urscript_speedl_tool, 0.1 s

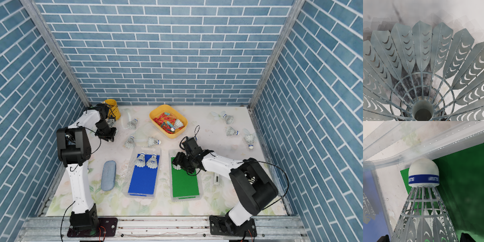R -5 834 397, -51 83 25, 80 56 -22, 64. L -415 861 567, 0 100 0, 100 0 -10, 25. Camera 881, 1 77 64, 100 -1 0

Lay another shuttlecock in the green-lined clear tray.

speedl(in_tool([0.006, -0.029, -0.050, 0.06, 0.01, 0.00]), a=5) # right
rq_move(45) # right
speedl(in_tool([0.002, 0.001, 0.010, 0.00, 0.00, 0.00]), a=5) # left
rq_move(202) # left
